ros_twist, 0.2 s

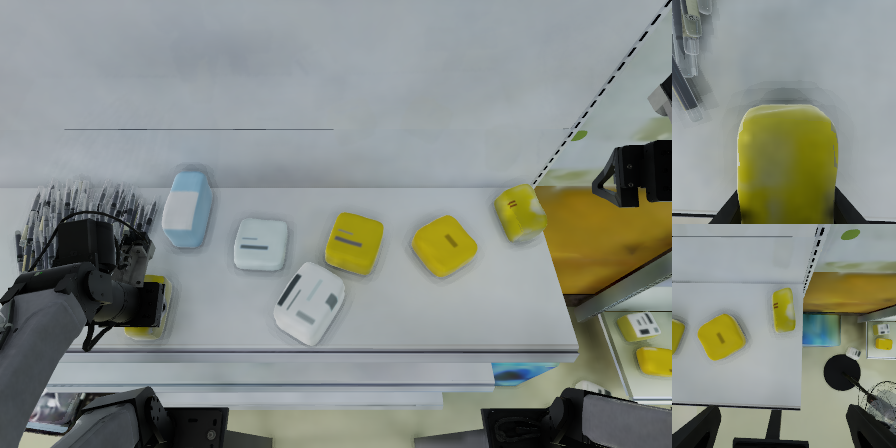R 275 -350 297, 43 3 -90, 2 -100 -2, 92. L 193 355 44, 24 3 -97, 1 -100 -3, 47. Camera -17 31 715, 49 0 -87, 0 -100 0

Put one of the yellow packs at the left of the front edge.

right_twist: {linear: {x: 0.000, y: 0.000, z: 0.000}, angular: {x: 0.00, y: 0.00, z: 0.00}}
right_gripper: {position: 0.092}
left_twist: {linear: {x: -0.009, y: -0.001, z: -0.032}, angular: {x: 0.00, y: 0.00, z: 0.00}}
left_gripper: {position: 0.003}
